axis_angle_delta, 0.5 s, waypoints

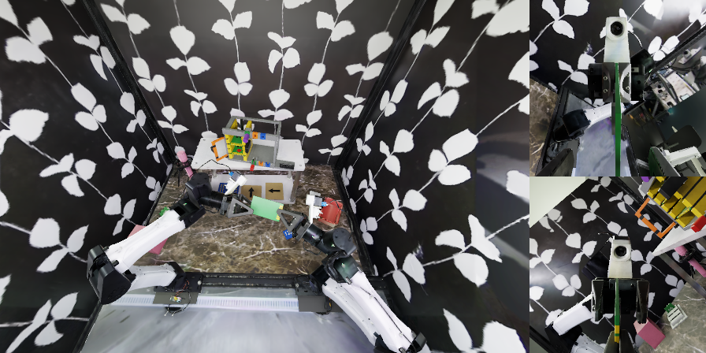R 152 -114 394, 49 84 25, 64 -15 -75, 3. L 167 -16 380, -25 -97 -1, -63 16 76, 56. Camera -125 -57 908, 64 0 -77, 2 -100 2

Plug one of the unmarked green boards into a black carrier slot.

right gripper: 0.0
left position: -0.3 -1.0 0.3; rotation: -0.48 -0.65 0.58 0.9; gripper: 5.6
